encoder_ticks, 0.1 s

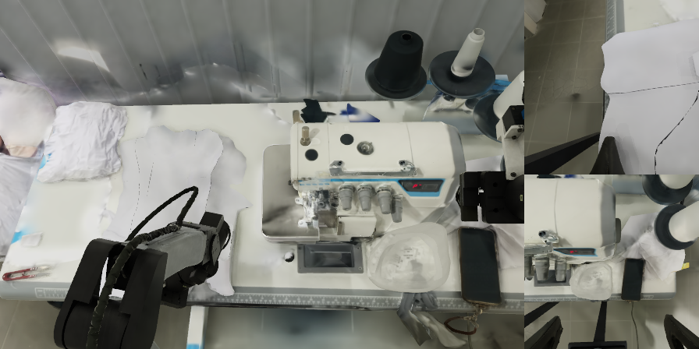R joints -13 76 98 -85 -5 -12, 269 -277 316, 46 -2 -89, 0 -100 2, 93. L joints -12 100 41 -49 -42 -106, 200 304 22, -9 70 -71, 99 1 -12, 0. Camera -7 -1 866, 50 9 -86, 4 -100 -8
1904,2917,3161,1085,1994,1913,93,1917,3184,2515,1488,1569,841,0

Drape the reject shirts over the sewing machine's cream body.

1904,2917,3161,1085,1994,1913,93,1912,3161,2515,1528,1546,834,0
